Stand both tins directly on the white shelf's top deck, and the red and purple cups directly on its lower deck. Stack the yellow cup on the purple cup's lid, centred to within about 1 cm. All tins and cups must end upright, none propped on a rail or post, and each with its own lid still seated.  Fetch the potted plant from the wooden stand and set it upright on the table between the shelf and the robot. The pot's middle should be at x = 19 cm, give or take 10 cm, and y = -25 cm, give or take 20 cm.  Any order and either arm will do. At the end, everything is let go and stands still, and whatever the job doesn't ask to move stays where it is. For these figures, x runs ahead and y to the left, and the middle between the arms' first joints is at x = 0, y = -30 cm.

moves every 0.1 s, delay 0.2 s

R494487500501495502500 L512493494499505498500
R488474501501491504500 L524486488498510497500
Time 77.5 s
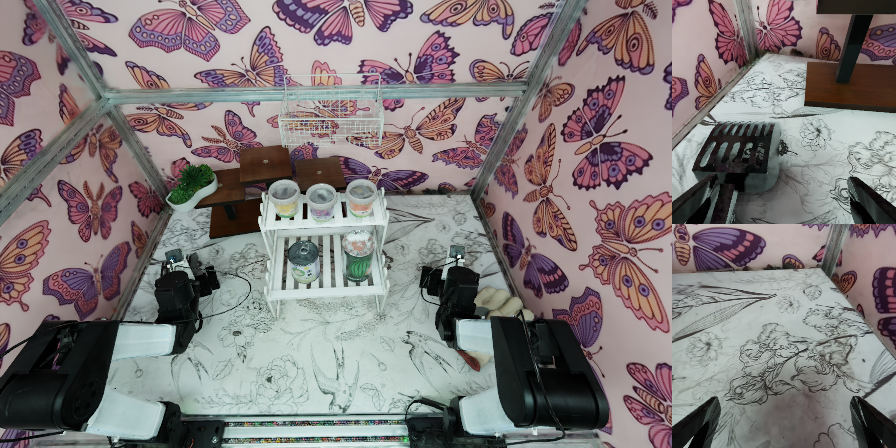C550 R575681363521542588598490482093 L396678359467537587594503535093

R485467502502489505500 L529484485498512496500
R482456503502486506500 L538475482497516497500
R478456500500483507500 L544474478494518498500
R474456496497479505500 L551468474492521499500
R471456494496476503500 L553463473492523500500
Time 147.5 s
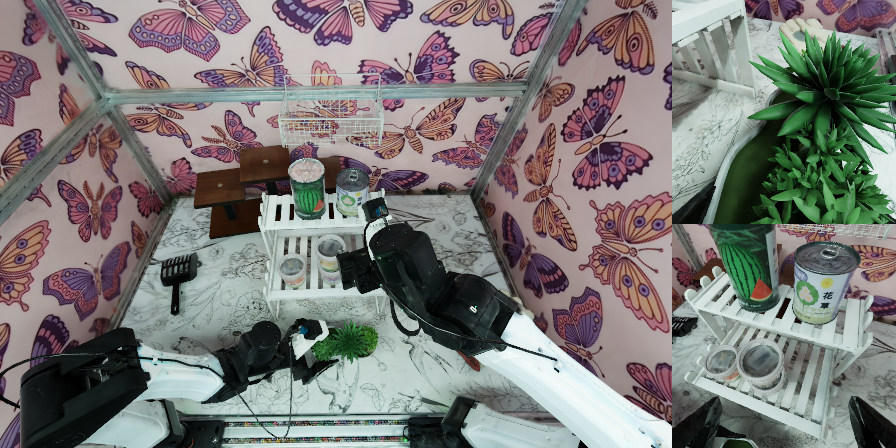C550 R510617335465550579591499541091 L496682309585542532536497407078

L500512503
L501512503
L500511502502499500490
L499509502
L499507501
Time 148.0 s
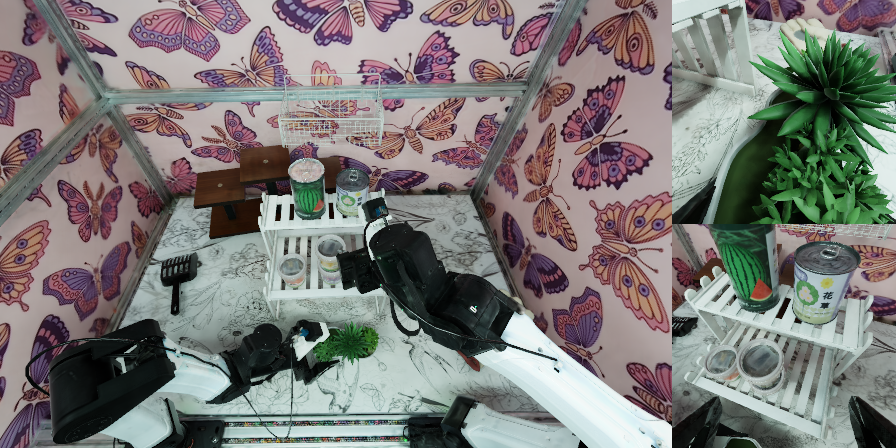C550 R510617335465550579591499541091 L496685309586540532536497407078

L499505501
L499506500
L498508500
L498508500
L498506501
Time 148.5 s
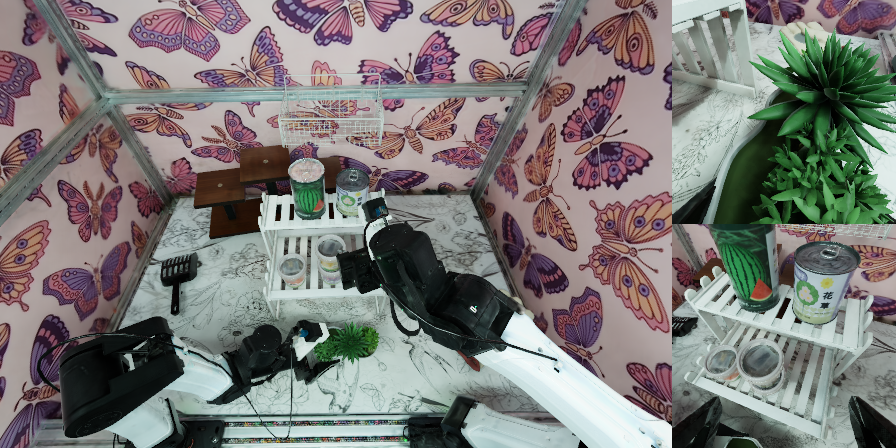C550 R510617335465550579591499541091 L496686309586538533536498407078

L499502501
hold
hold
hold
hold
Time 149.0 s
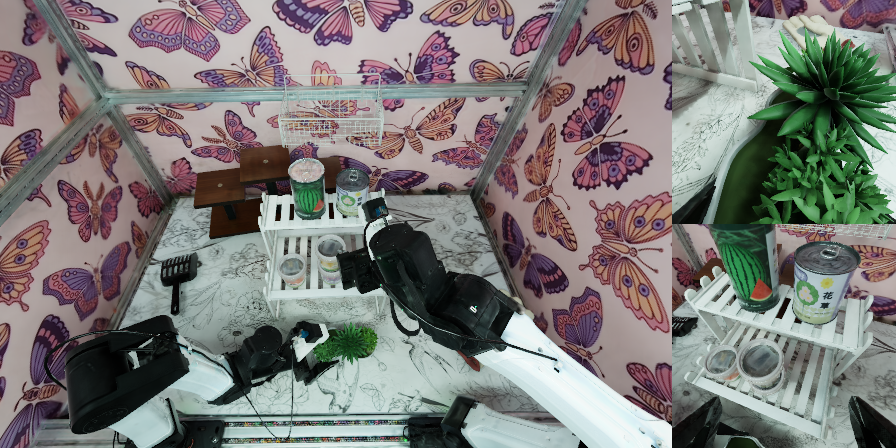C550 R510617335465550579591499541091 L496687310585540534537498407078

hold
L500505499
L500509499
L499515499
L499516499
L501511499
L502506500
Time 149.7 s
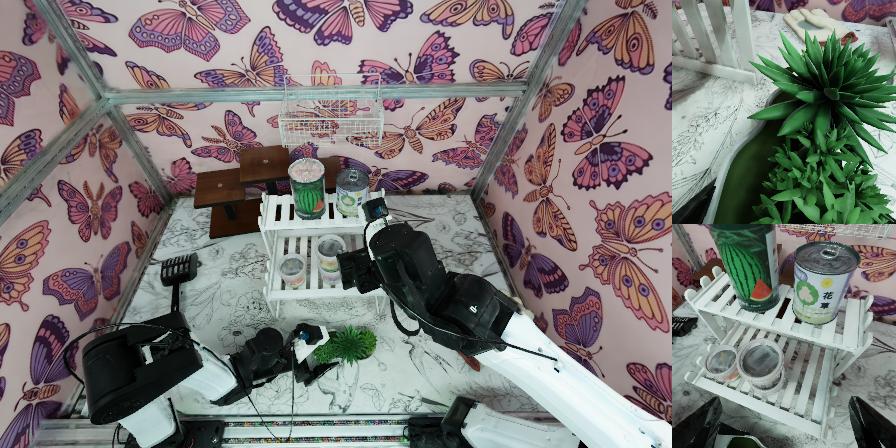C550 R510617335465550579591499541091 L495691309585542533537498407078

L503501501502499497490
L502501501
L500502501500499499515
L499503500499499500515
L497510499498500502511
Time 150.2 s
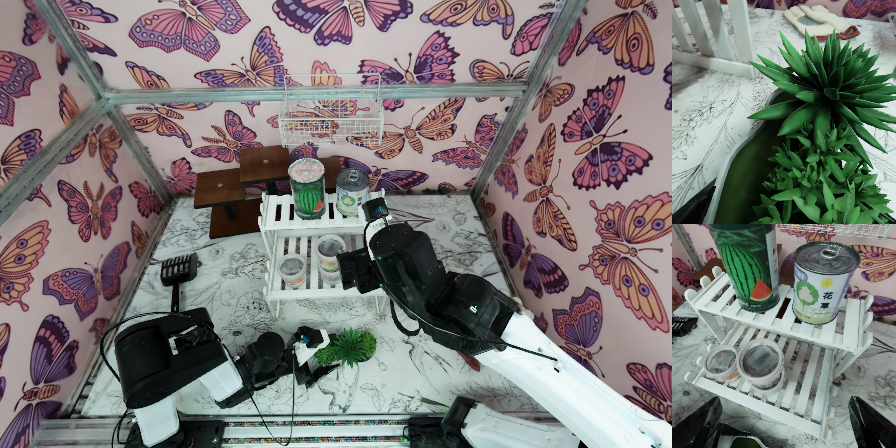C550 R510617335465550579591499541091 L496694309585539534537499407079

L492523495494500507500
L486524493493500509500
L481519492493500510500
L475513487493502510500
L473507483494504509500
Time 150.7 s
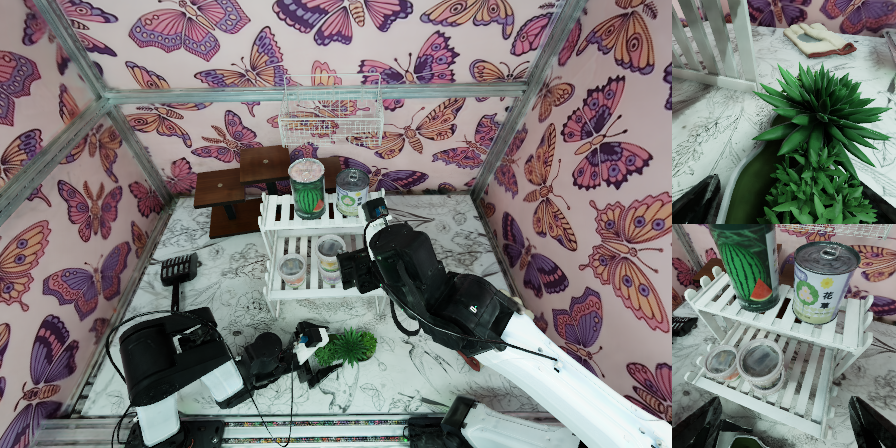C550 R510617335465550579591499541091 L497691310587534535537501407091

L470509479493504510500
L469515476492503513500
L469518476491501516500
L470518479490499518500
L473519482489498519500
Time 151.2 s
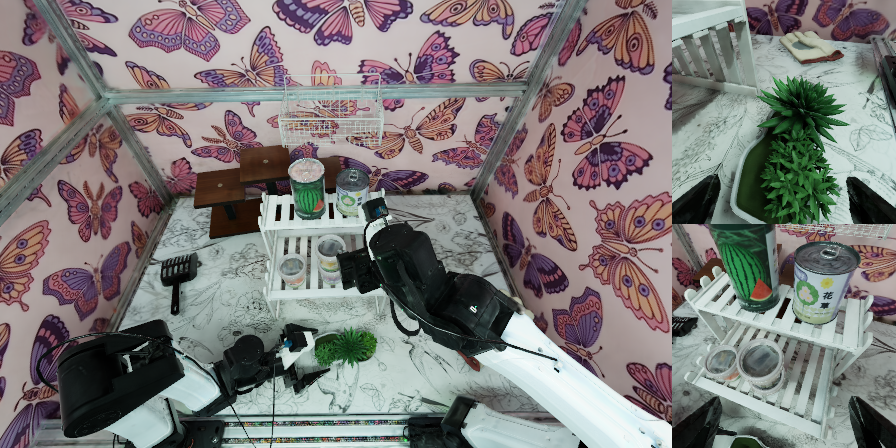C550 R510617335465550579591499541091 L490683305588532534535503407091

L473524484487498522500
L473531484485498524500
L475530485484498526500
L480531488486499523500
L482534490488499520500
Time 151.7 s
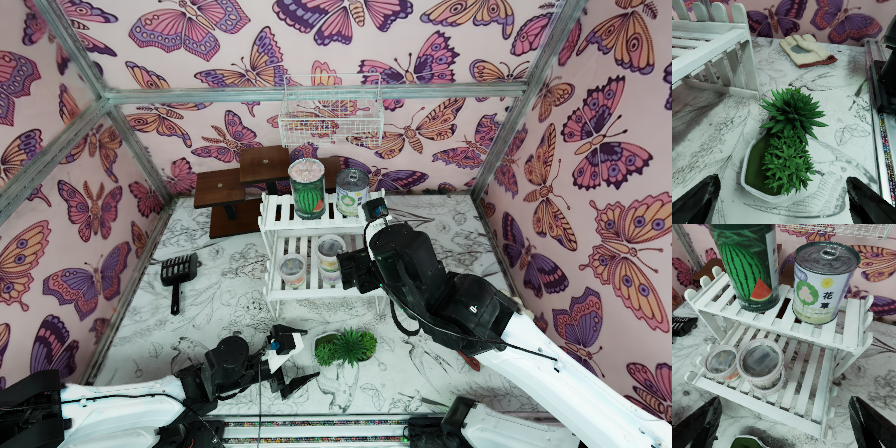C550 R510617335465550579591499541091 L485675302586536535536503407091

L483537491489499517500
L485533492491499515500
L487527493492499512500
L488525494493499511500
L490521495494499510500
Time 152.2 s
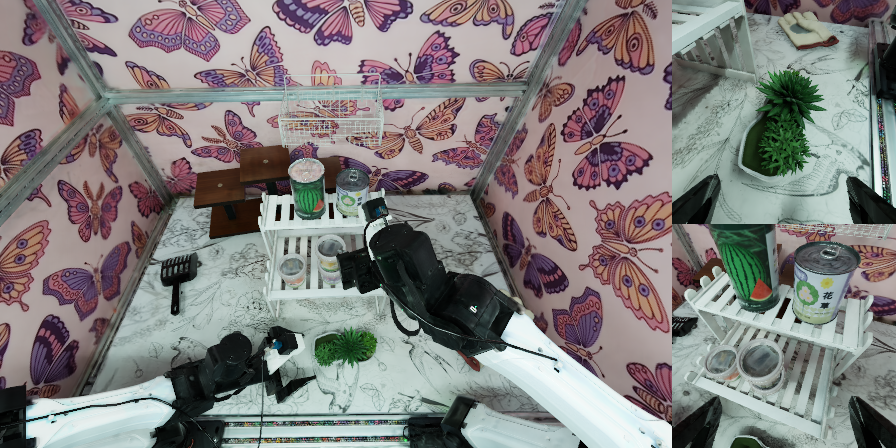C550 R510617335465550579591499541091 L483677300583546533536501407091

L492518495495500508500
L493514496496500506500
L496509497497500504500
L497505498498500502500
L499502499
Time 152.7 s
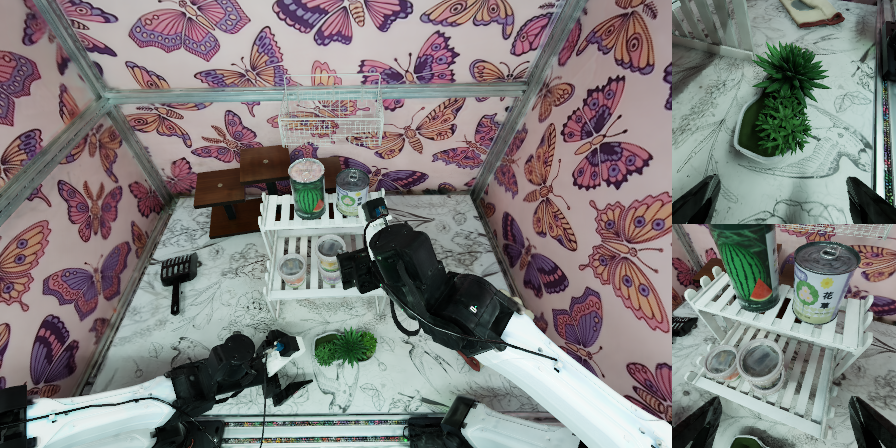C550 R510617335465550579591499541091 L480682299579553531537499407091

hold
hold
hold
hold
hold
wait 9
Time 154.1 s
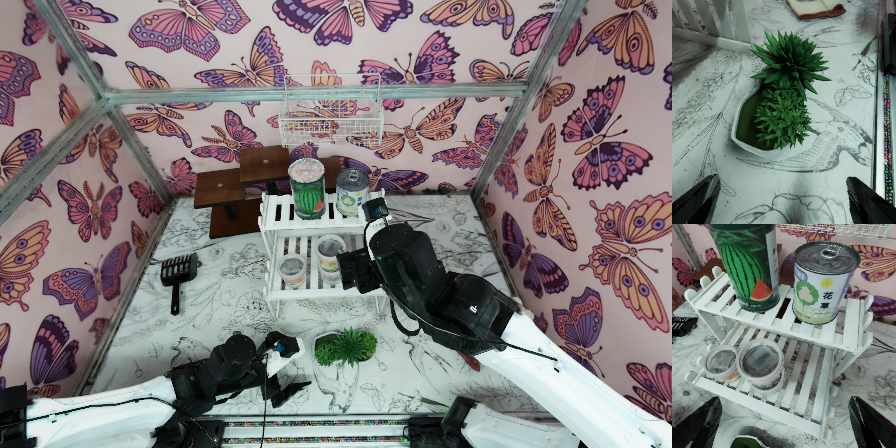C550 R510617335465550579591499541091 L480683299578555530537499407091

hold
hold
hold
hold
hold
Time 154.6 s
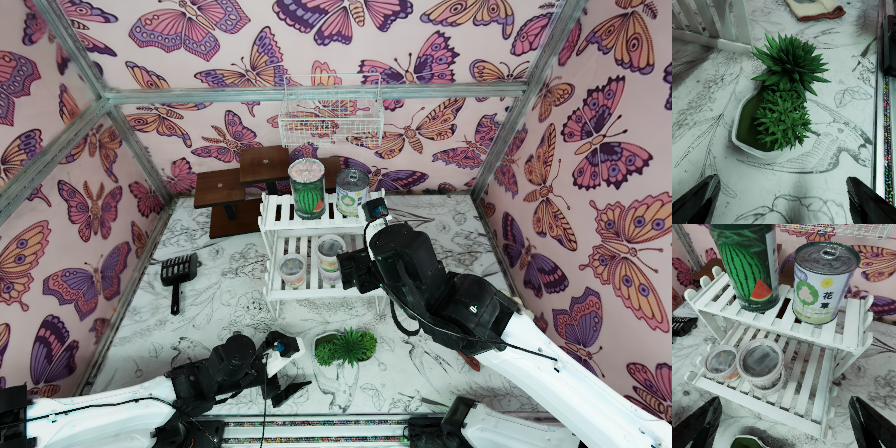C550 R510617335465550579591499541091 L480683299578555530537499407091

done
